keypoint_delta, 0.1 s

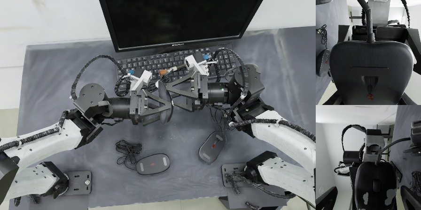R 34 599 226, -100 3 1, 3 100 4, 93. L 21 610 186, 100 0 -2, 0 -100 1, 62. Camera 821, 0 95 31, 100 0 0

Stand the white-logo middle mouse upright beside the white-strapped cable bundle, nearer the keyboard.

R489504504498502487504511484 L500500500500513500500487500
